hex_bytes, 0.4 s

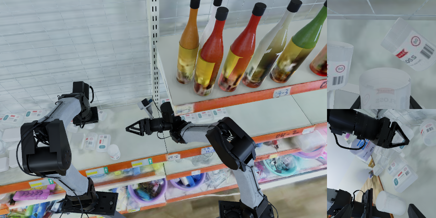R -123 752 402, -99 16 -5, 10 81 57, 72. L -331 811 467, -14 96 23, 97 8 24, 48. Camera 885, 2 83 55, 100 -2 0

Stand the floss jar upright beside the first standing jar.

8D280078292287F9BF3C97A59187246BC8CBC33EF7
